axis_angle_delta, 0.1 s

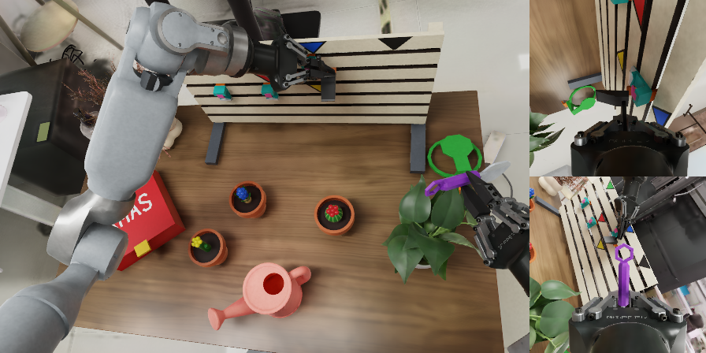R 384 -304 295, 87 41 -25, 41 -35 84, 16. L 603 -100 269, 26 -69 -67, 92 -3 38, 7. Camera 162 -186 857, 36 28 -89, 11 -96 -26

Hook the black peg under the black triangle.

right position: 0.0 0.0 0.0; rotation: 0.42 -0.56 0.72 0.1; gripper: 0.0
left position: -1.3 0.0 -0.2; rotation: 0.69 -0.22 -0.69 0.2; gripper: 0.0
